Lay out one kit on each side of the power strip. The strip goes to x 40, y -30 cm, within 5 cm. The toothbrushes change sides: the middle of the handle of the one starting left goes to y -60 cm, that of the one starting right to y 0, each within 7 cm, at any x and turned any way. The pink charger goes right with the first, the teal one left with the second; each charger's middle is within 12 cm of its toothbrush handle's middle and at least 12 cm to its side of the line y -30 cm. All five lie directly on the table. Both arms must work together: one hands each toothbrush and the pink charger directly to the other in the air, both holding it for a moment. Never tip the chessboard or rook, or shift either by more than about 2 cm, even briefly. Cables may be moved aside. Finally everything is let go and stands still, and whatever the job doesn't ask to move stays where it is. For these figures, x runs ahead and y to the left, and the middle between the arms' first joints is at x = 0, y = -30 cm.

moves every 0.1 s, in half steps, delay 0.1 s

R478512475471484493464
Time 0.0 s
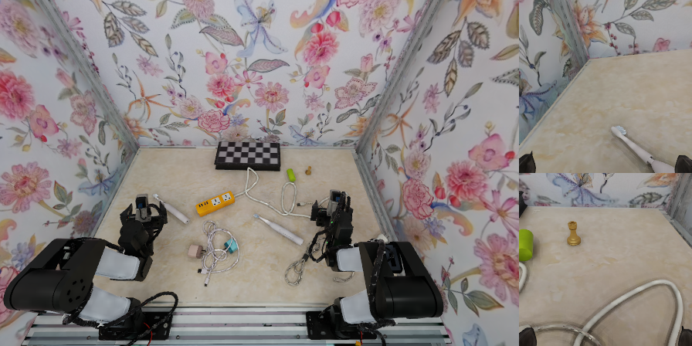C552 R565681355516529594599491487092 L396676351470514594593524527092

R455526453444470484464
R439506440432458479481
R431498434427450475500
R429512423419446474500
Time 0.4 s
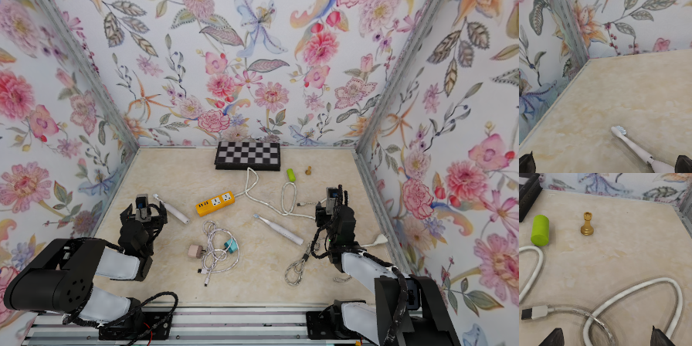C552 R561675352508541591599483499057 L396676351470514594593524527092

R428524413414444473500
R427530407416442475500
R427528405419442477500
R430534404424440477500
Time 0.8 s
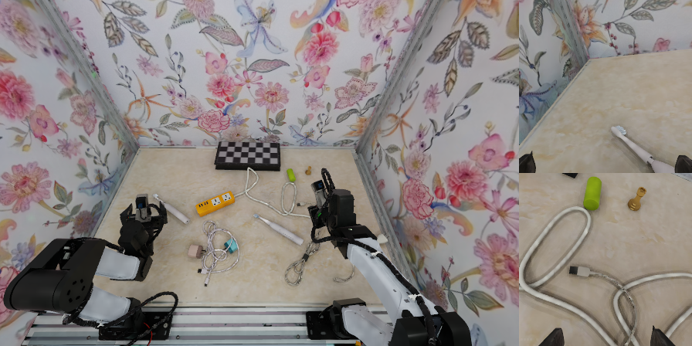C552 R549670344492570571591476534057 L396676351470514594593524527092

R430540407425440478500
R433548409427440482500
R436550413429440483500
R441554426434440487500
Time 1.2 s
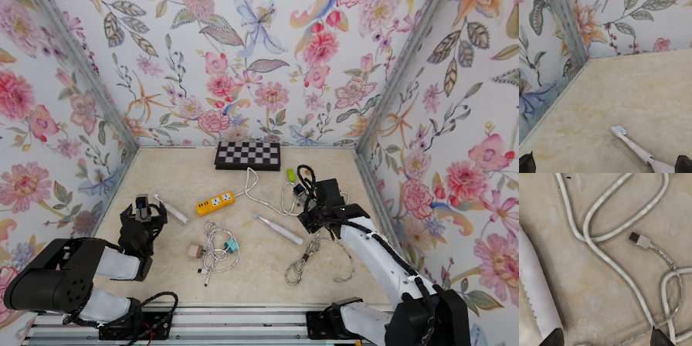C552 R539675336485590541574483565057 L396676351470514594593524527092

R443556438437440489500
R457564456456460494500
R470568470473476497500
R482546476486490500500
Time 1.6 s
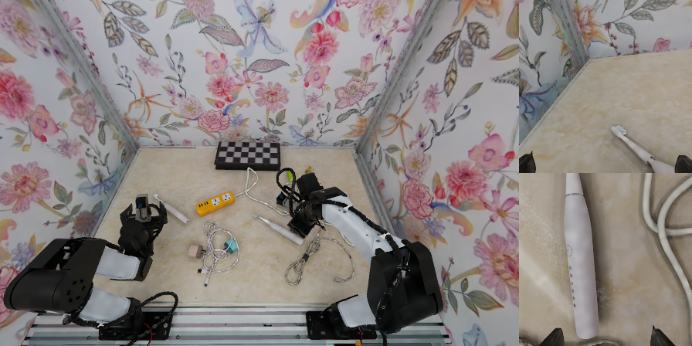C552 R533684332484597517559496581057 L396676351470514594593524527092

R488528482492494502500
R490512486494496501500
R490508486494496501500
R492508483492496502500
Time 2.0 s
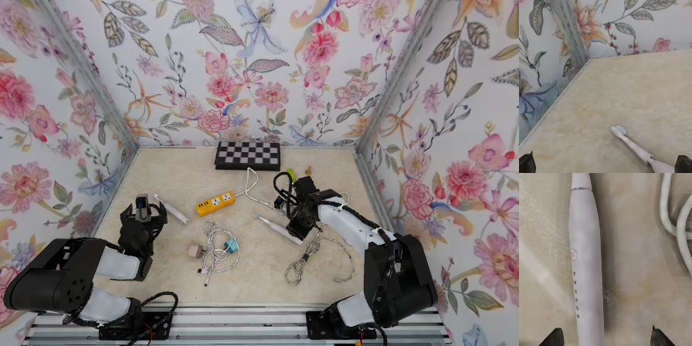C552 R532687332484597516558496582057 L396676351470514594593524527092

R493510481492496502500
R495508482492496502500
R496510481492496502500
R495510479490496500500
R495510479490496500500
R495508479490496500500
R496508481490496500500
R495508479490496500500
R495508479490496500500
R495508479490496500500
R496508481490496500500
R496508481490496500500
R496508481492496502500
R495508482492496502500
R495508482492498502500
R496508481492498502500
R496508481493498500500
R496508481491498499500
R497506483493498500500
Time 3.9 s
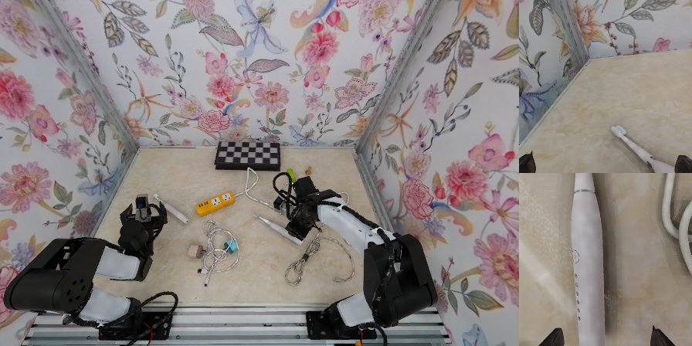C552 R531687332483597516557497582057 L396676351470514594593524527092

R497506483493498500500
R498506484493498500500
R498506484493498500500
R493528481496496502500
R488550478499492502500
R487566479499494502500
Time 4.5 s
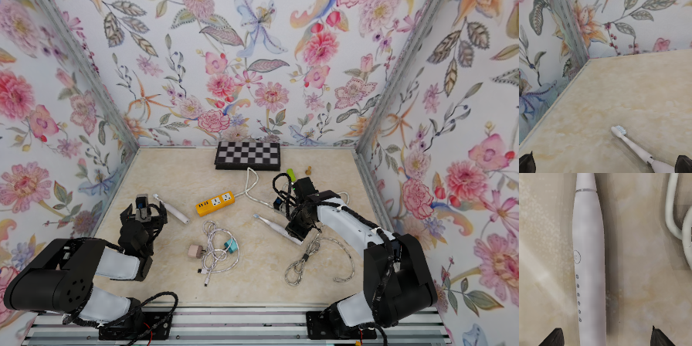C552 R531689331483597515556497582057 L396676351470514594593524527092

R482564490499496502500
R484556502499500502500
R487550501
R491532499
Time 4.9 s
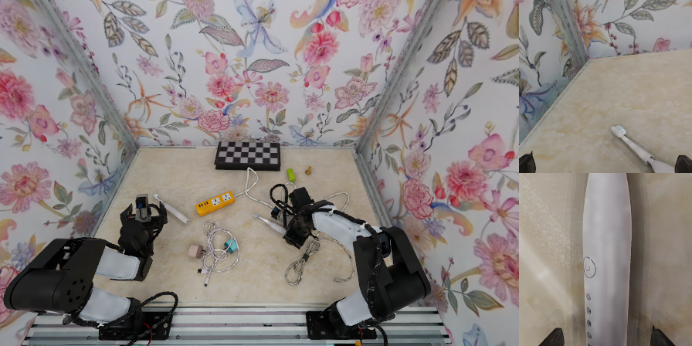C552 R530699329484598513555498584057 L396676351470514594593524527092

R492516497
R493514496497500501460
R493514496497500501460
R498514496497500501462
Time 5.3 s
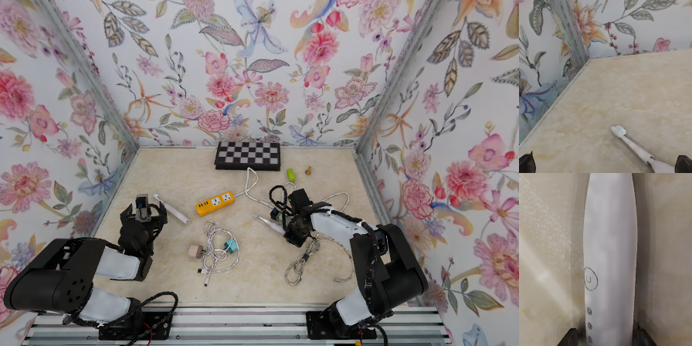C552 R529700329483598513555498584032 L396676351470514594593524527092

R499514494497502501476
R499514494497502501476
R499514494497502501476
R499514494 L532512495486514488468
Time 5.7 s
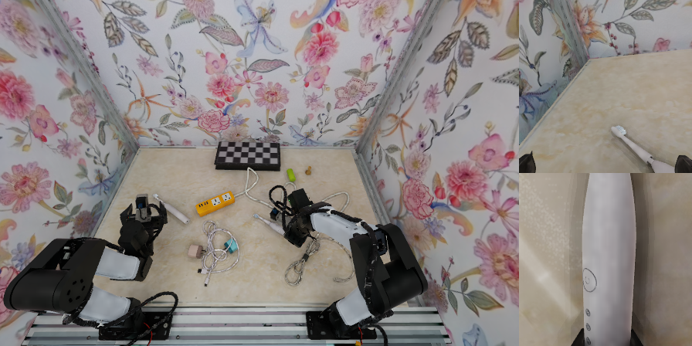C552 R529700329482598514554498584025 L396676351470514594593524527092

R499514494 L565524493472528477468
R499514494 L594512489467540463482
R499514494 L614504488464548454500
R499514494 L618502486457550449500
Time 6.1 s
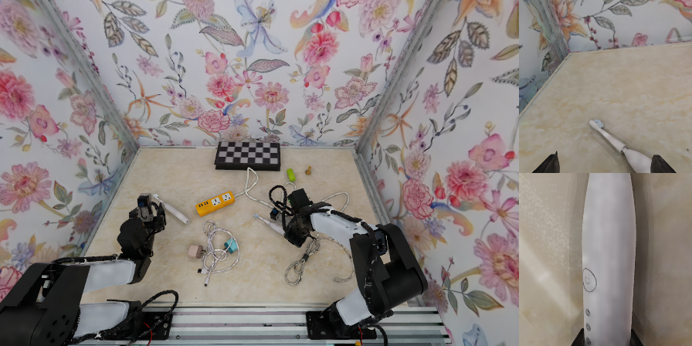C552 R529700329482598514554498584025 L403674350482522596598516515061

R499514494 L620506480451548448500
R503486485491502499490 L621506475445546449500
R508460474487504498490 L622504474444544448500
R497416479489526517490 L621500471441542448500
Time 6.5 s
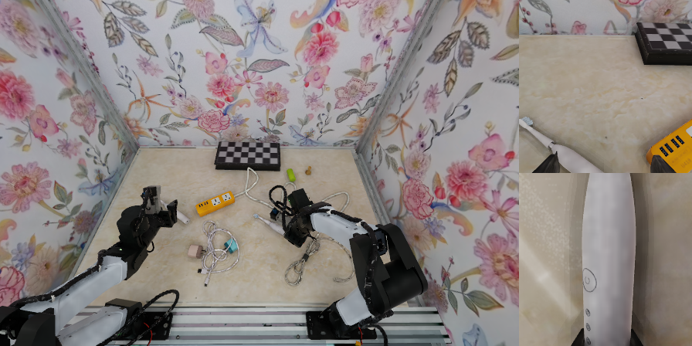C552 R529700328483598513555499584025 L420670350511539592599493491061

R485376490494548534490 L619494470441540448500
R442360511499564555490 L618490469438536449500
R408366525500572568490 L616488467434534451500
R379406525487574573490 L616482467432532451500
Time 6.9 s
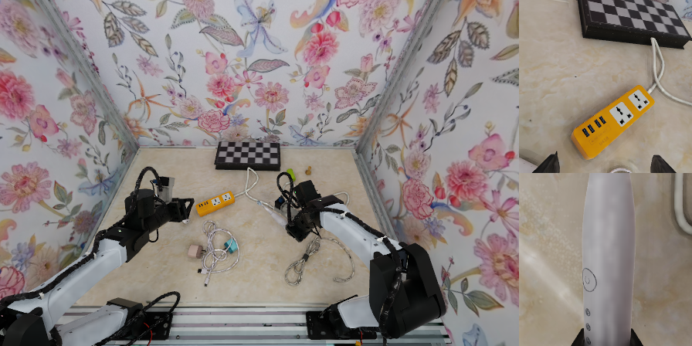C552 R526684329472594518570507571025 L437666349538554575591466478061

R362436522477572576490 L617476466430530453500
R354444527468568580490 L616474465426526455500
R351444535464566582490 L614474464425524457500
R350446536457558582490 L612480470425522461500
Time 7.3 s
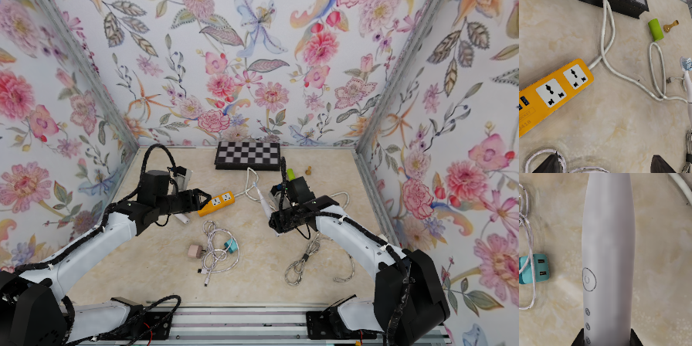C552 R508676331449583523582538543025 L455662347560563550578441481061

R349442538454552582490 L612486474424520463500
R376448534459542569490 L597502486440516471500
R398454533466534554490 L578516495456512480500
R433456527480522537490 L545510494473506487500
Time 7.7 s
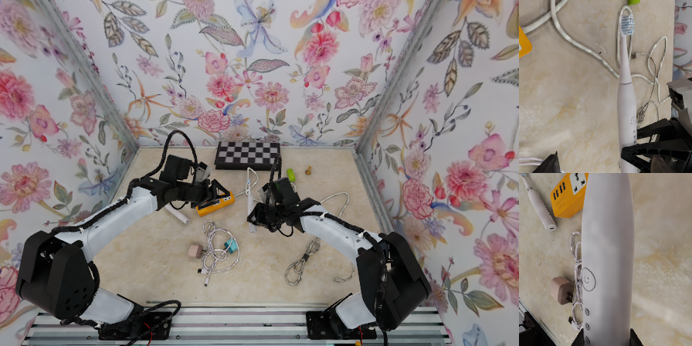C552 R490675334431570520572568509025 L470662348573564524567426496061

R455458523492512526490 L527498496485504490500
R472460517499506519490 L513484495494502491500
R478464514505502513490 L511480498497502493500
R479468513507498512490 L511482498499502494500
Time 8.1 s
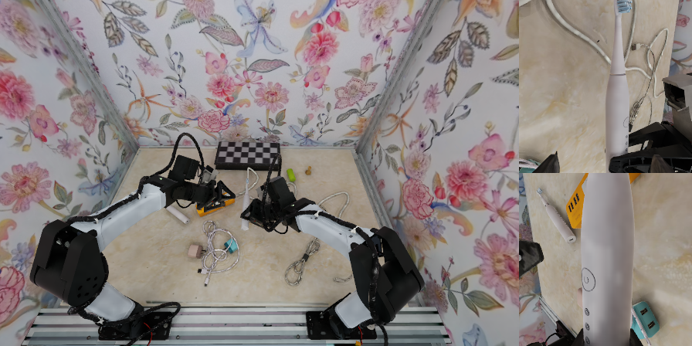C552 R485673336427565520566575497025 L474665347575564518565424502061

R482470512508498510490 L511482498499504494500
R482470512508498510490 L511482498499504494500
R482470512508498510490 L511482498501504496500
R482472512509496508490 L509484497501504496500
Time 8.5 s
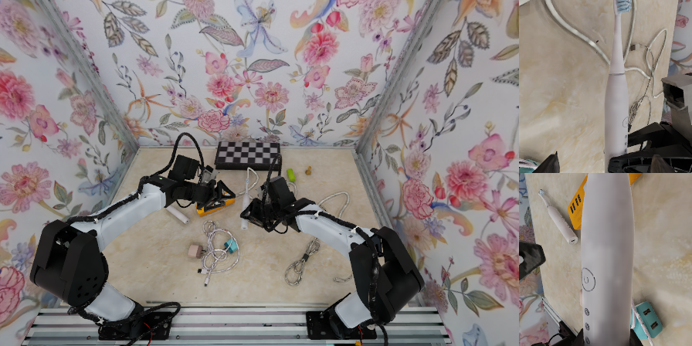C552 R485673336426565521565576496025 L474664347575564518565424502061

R482472512509496508490 L509484497499504494500
R483472510509496508490 L509484497499504494500
R483472510509496508490 L509484497499504494500
R483472510509496508490 L509486497
R483472510509496508490 L508486498
R483472510509496508490 L508488498
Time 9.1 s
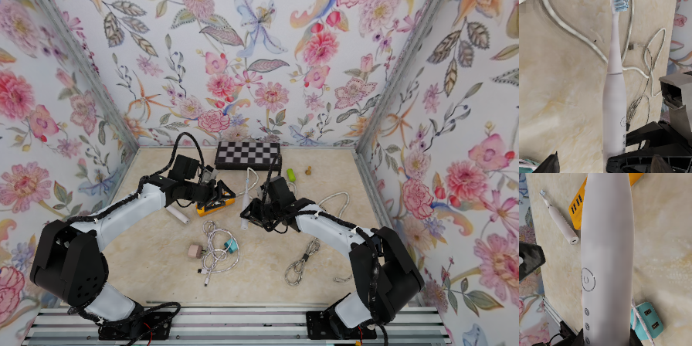C552 R485673336426564521565576496025 L474664347575563517564423502061

R486476510507498507490 L507490497
R488484507506498506490 L506490499
R493492503 L506490499
R496498499 L506490499
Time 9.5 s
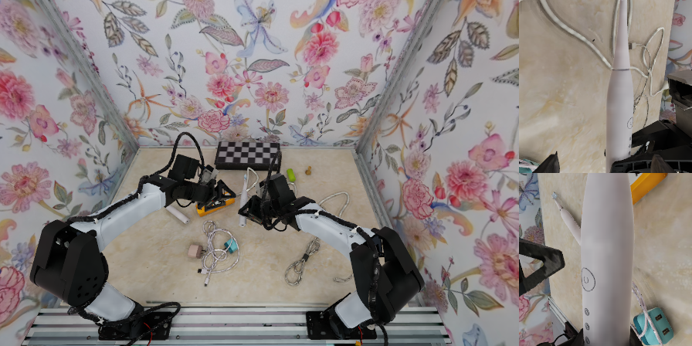C552 R483670338424561522563578499025 L474663347576563517564423502061

L506492499
L506492499
L506494499
L504496498
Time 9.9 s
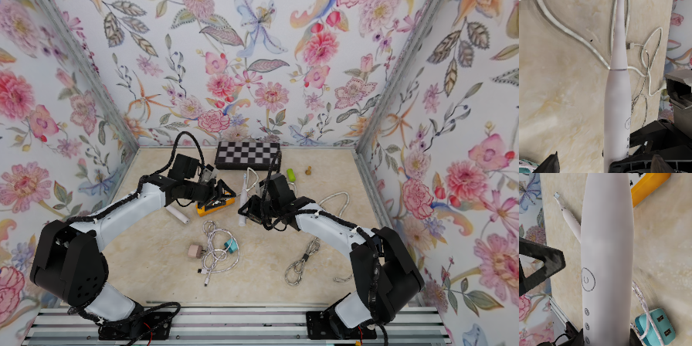C552 R483669338424561522562578500025 L474663347576563517563423501061

L504496498
L504498498
L504498498
L504496498
L529502507501498498500
L551508518504496498500
L569520523
L571530527506496499500
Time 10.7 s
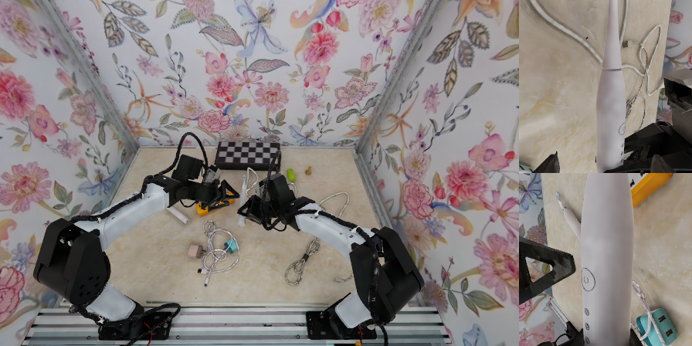C552 R483669338423560522562578500025 L479664347577562516563422502061

L554528527504496501500
L541522525504496501500
L523506523506494499500
L512498518507494500500
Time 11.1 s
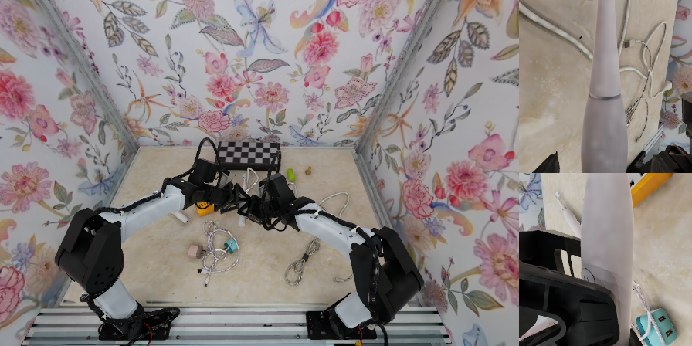C552 R483669338423561522562578500025 L487670348576563514563423502061

L506494516507496500460
L505496513506496499460
L504496512506498499460
L508492510507498497475
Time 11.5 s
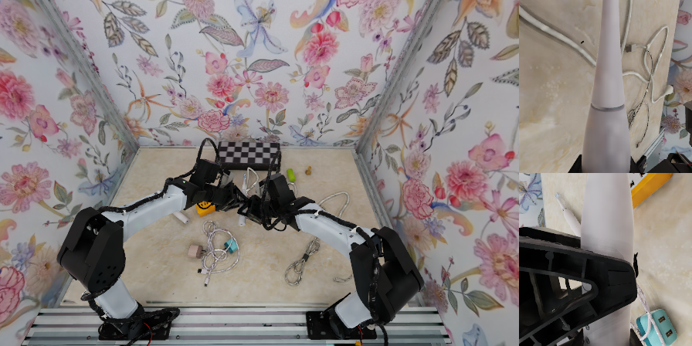C552 R483669338423560522562578500025 L488670349575564516564423503025

L508492510507498497475
L508492510507498497475
L508492510507498497490
L508492510507498497490
L508492510507498497490
L508492510507498497490
L506492509507498497490
L506492509
R499500497498500499532 L506492509
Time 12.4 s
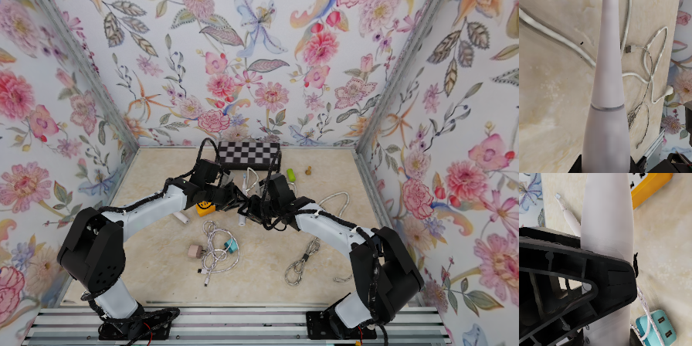C552 R483669338424560522562578500025 L488670349575564516564423502025

R499502497498500499532 L506492509
R499502497498500499527 L504494508
hold
R503500502 L495506497
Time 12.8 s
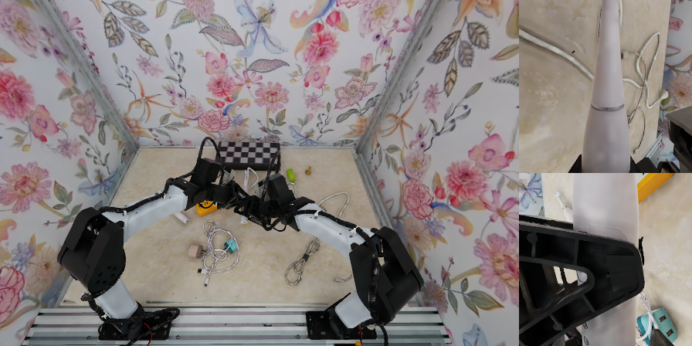C552 R482669337423560522562578501055 L489669351577561520562422500025

R503500502 L493508493495502504490
R503500502 L493508493493502503490
R528490487495500497500 L493508493493502503490
R552478473491498496500 L493508493493502503490
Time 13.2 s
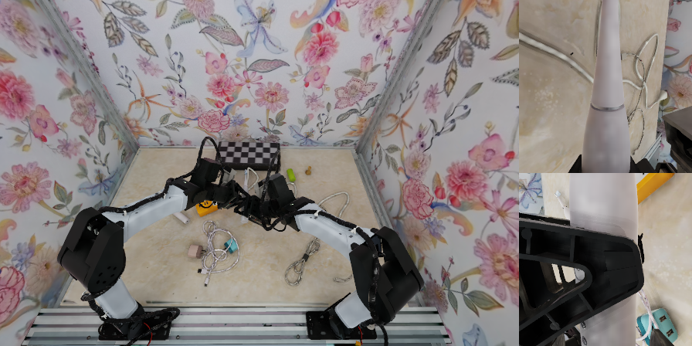C552 R483669337423561521562578501055 L489668351577561520562422500025

R582452442492498497500 L456514483494502508490
R605428419 L423520472494502513490
R597436382498502496500 L370526453500496529490
R577460357496504492500 L329522442508490542490
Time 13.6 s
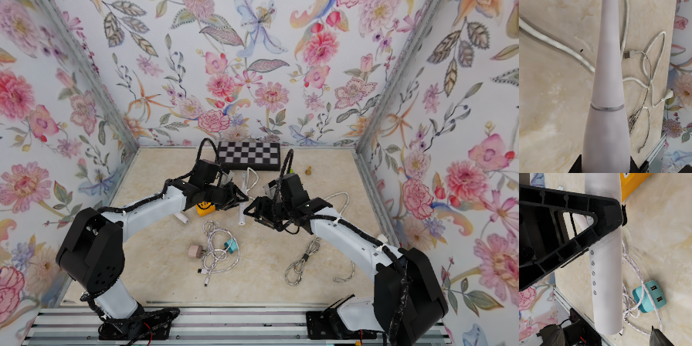C552 R495658328423559523561579500055 L482672349573565519566425502025

R550486365494502494500 L312514428516488552490
R532498391496500495500 L310516420517492557490
R522506442494504494500 L309532412509496562490
R517514478493506493500 L305546407501498566490
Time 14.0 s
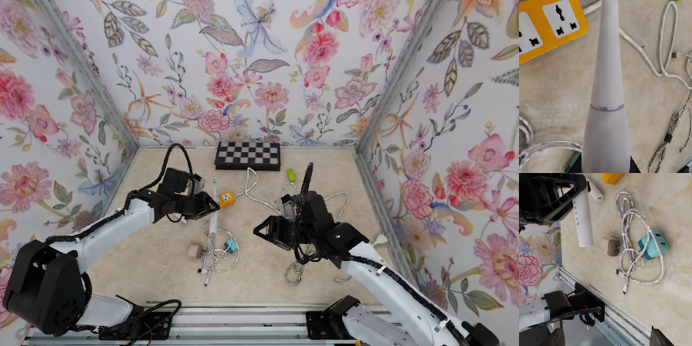C552 R499653310421558521560580504055 L459671341558575531579439501025

R515518496494506491500 L306550401492502569490
R513518499496506492500 L308550395486506570490
R512516501497506493500 L313546395480510569490
R512514501497506493500 L314544393474514567490
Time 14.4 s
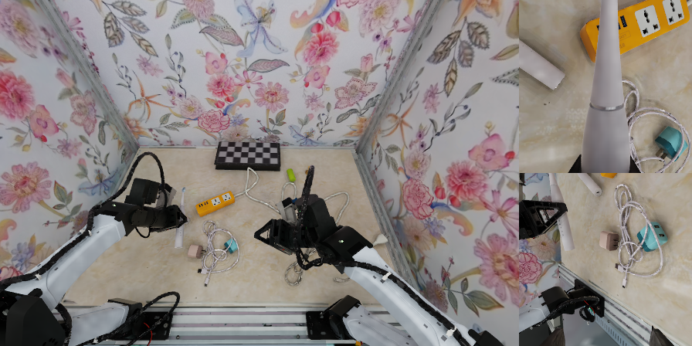C552 R500654309422558521560580502055 L430675332532588536593465504025

R512514501497506493500 L328564405470516562490
R512514501497506493500 L344584416468518558490
R512514501497504493500 L401602433469520542490
R510514500497504493500 L449608454474520531490
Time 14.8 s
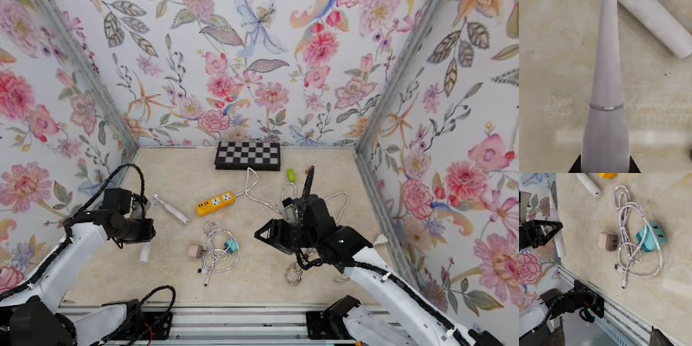C552 R500654309422559521560580502055 L404683323505596527600493506025

R510514500497504493500 L483586472483516518490
R510512500499504494500 L493564481492510509490
R510512500499504494500 L496546485494506506490
R510512500499504494500 L496542481493504503490
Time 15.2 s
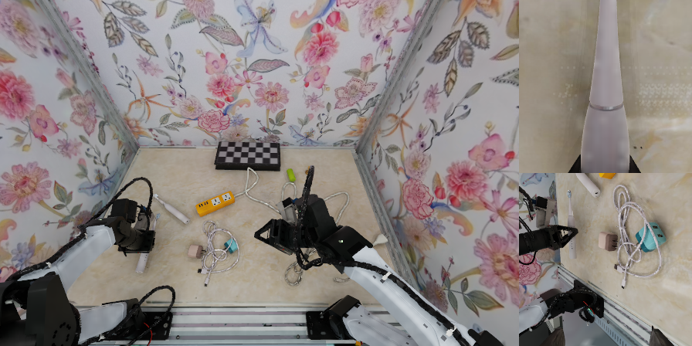C552 R500654309422559521560580502055 L400697320499598521600501500025

R510512500499504494500 L498534474491504503490
R510512500499504494500 L499524473489504502490
R510510500498504496500 L498514474490504500525
R507506500 L499512473490504500525
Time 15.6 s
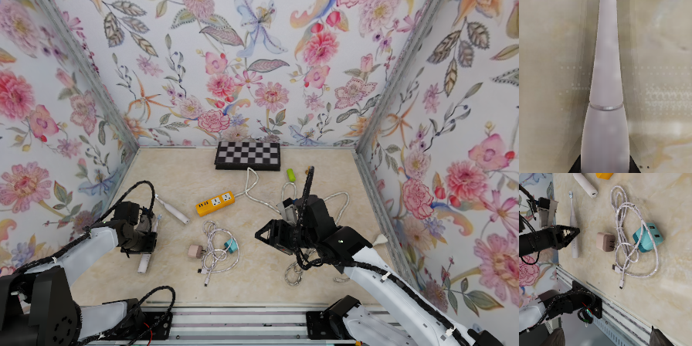C552 R500655309423560521561579501055 L400700320499598521600502500026

R506502499 L499510470489502502523
R504500501 L500512468487502501500
R504500501 L499512466487502501500
R504498501 L501512467487502501500
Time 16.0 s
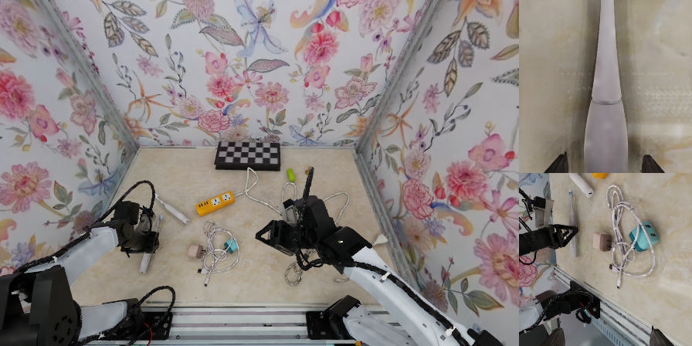C552 R501656308423561521562578500055 L400700321498597522600502499049

R504498501 L499512466486502500500
R504498501 L502488451481502499500
R504498501 L505464436475504498500
R504498501 L519420447479520495536
L531384468487536491536
L562396508492556490520
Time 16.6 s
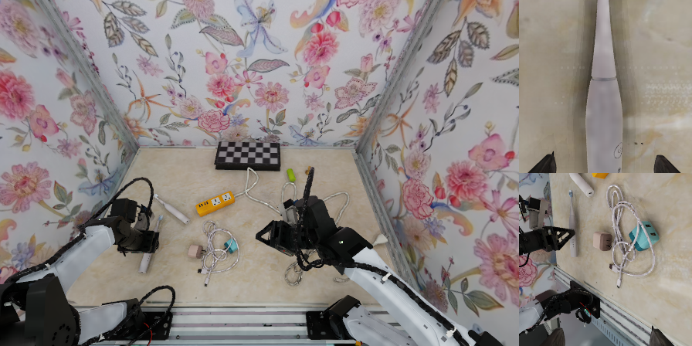C552 R501655308423560521562578501055 L401689321499598521600502494084

L591424533490568491500
L616470557490578493500
L619496573493578493500
L616506578496576495500
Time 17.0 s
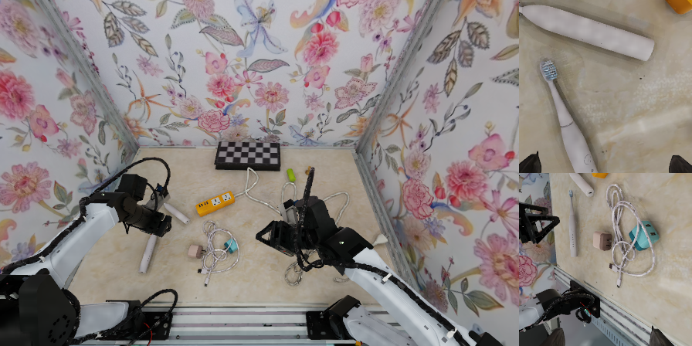C552 R501655308423561521562578500055 L414679333509597523593501463084

L613502583500576493500
L613500583500578493500
L612502578499578494500
L606516572499574494500
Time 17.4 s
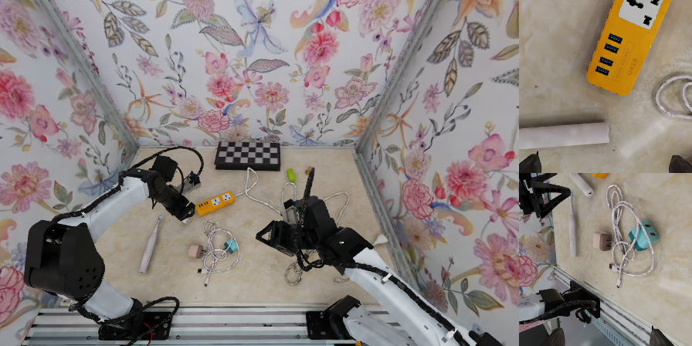C552 R501655308423561521562578500055 L433680351519596521573501431084

L600530563498570496500
L565550532494546498500
L533560508489526502500
L507544486487512501500
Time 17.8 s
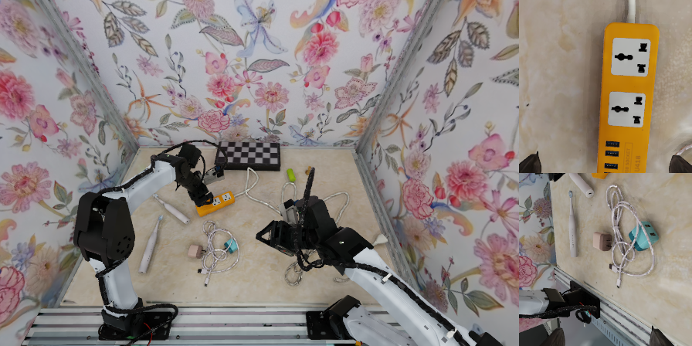C552 R501655308423561521562578500055 L448684366526595519550504413084

L500526483490506500500
L496512481490504500500
L496510478490504500500
L495512475487504501500
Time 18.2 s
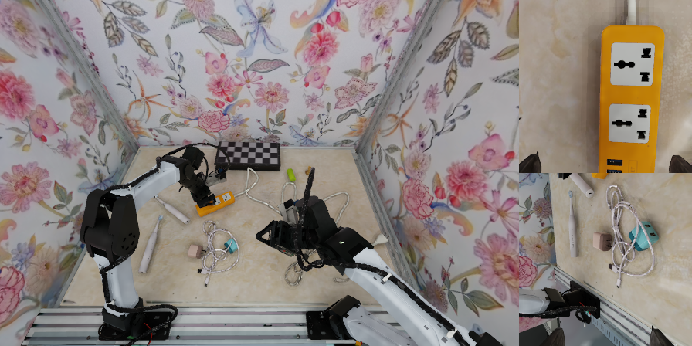C552 R501655308423561521562578500055 L449687367526595519548504412084

L495512475487504501500
L495512475487504501500
L495512475487504501500
L495512475487504501500
L495510475487504501500
L495510479490502500500
L497506486493502500500
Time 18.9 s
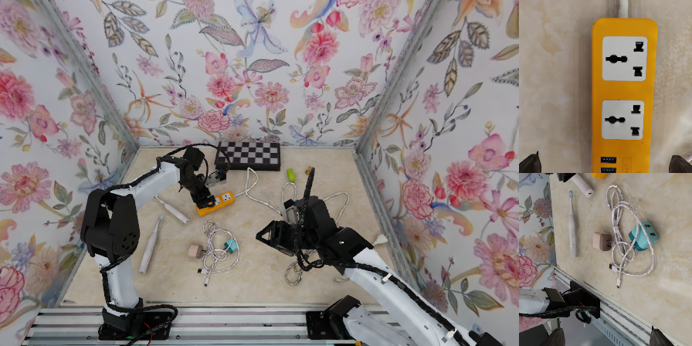C552 R501655308423561521562578500055 L449688365526595515547502411084

L498502492
L498502492
L497502493
L496502495
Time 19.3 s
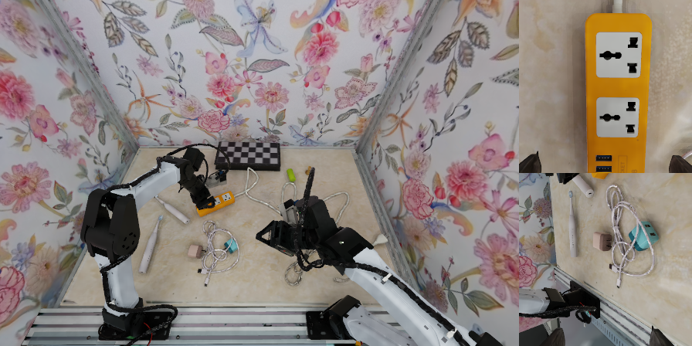C552 R501655308423561521562578500055 L449688364526596514546500411084

L498502496
L499502494
L499502494
L498502496
L498500496
L498500496
L498500496
L498500496
L498500496
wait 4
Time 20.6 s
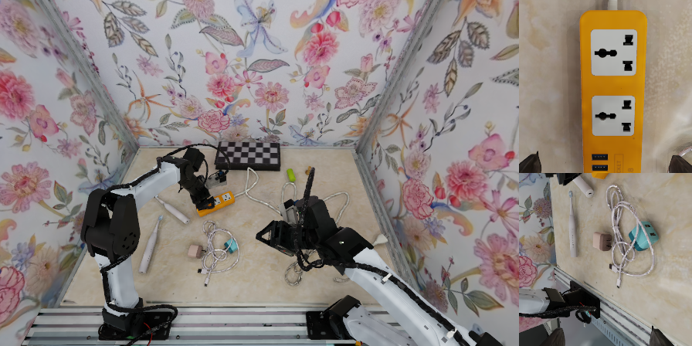C552 R501655308423561521562578500055 L449689363526596513546499411084

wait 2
L520522506503500499500
L538544511506500499500
L539560514
L535570509
L518564505
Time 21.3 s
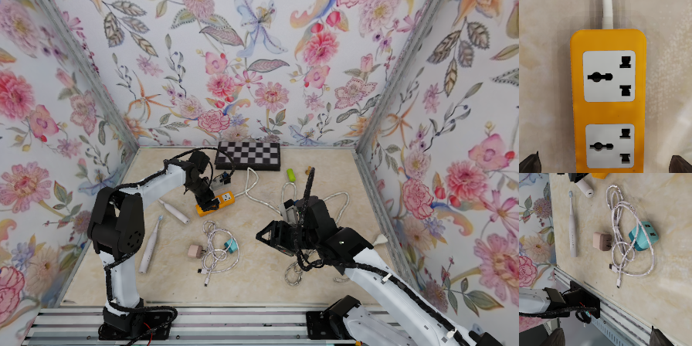C552 R501655308423561521562578500055 L453694364527595513544500410084

L508556506501494503500
L504536505
L502522504
L499514502502496504460
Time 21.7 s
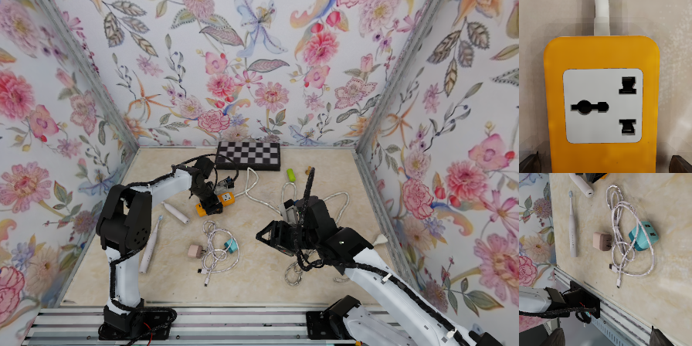C552 R501655308423561521562578500055 L455701365527595513544499410084

L497514498501496503460
L496514495499498504460
L494514494498498503460
L494514494498498503460
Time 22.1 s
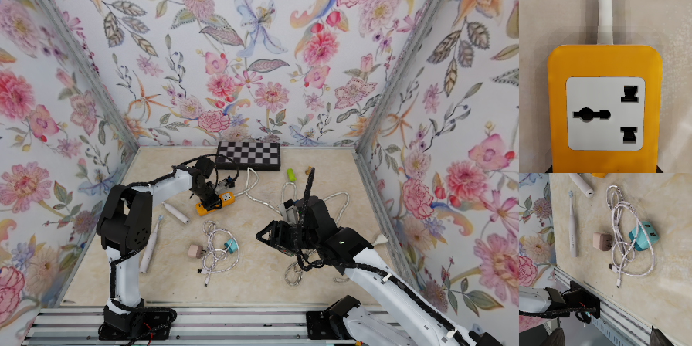C552 R501655308423561521562578500055 L456701366527595514545500411048

L494514494498498503460
L494514494
L494514494
L490486486494496506490
L488458478490492508490
L508436477492476509490
L532412481495460511490
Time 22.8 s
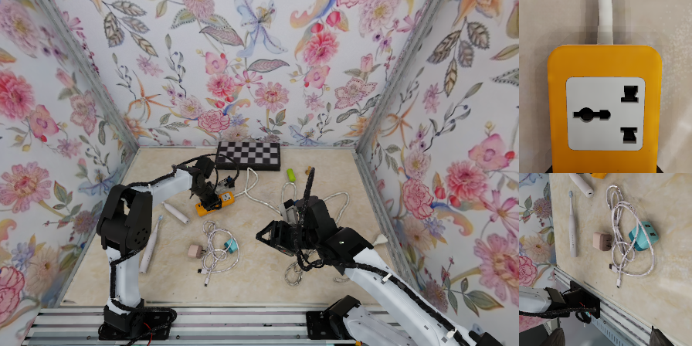C552 R501655308423561521562578500055 L455700365526596512546499411048

L568420485503452507490
L590430491508446503490
L602446496514442497490
L603454505517438492490
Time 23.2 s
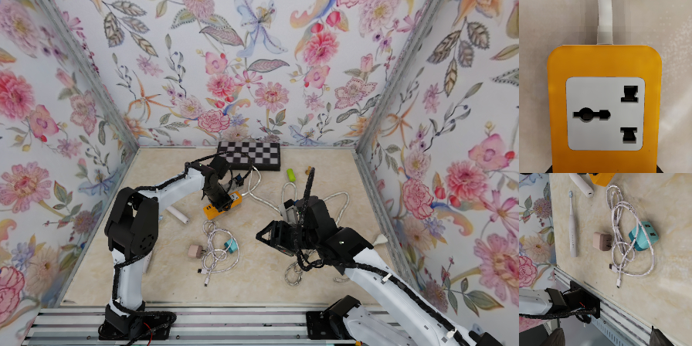C552 R501655308423561521562578500055 L467695360518598513562499421048

L583486513517442490490
L564518519517448490490
L533530522513462492490
L513530521512476493490
